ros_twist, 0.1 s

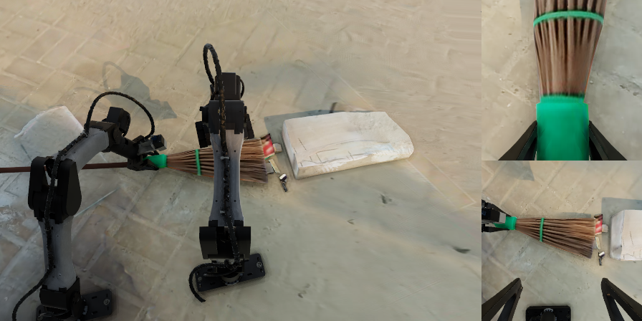R 279 -271 308, 46 -2 -89, -1 -100 2, 93. L 409 -55 52, -5 -60 -80, -99 13 -3, 52. Camera -259 -182 1061, 51 -13 -85, -24 -97 1

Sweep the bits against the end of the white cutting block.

right_twist: {linear: {x: 0.000, y: 0.000, z: 0.000}, angular: {x: 0.00, y: 0.00, z: 0.00}}
right_gripper: {position: 0.093}
left_twist: {linear: {x: -0.027, y: -0.078, z: -0.004}, angular: {x: 0.04, y: 0.02, z: 0.00}}
left_gripper: {position: 0.047}
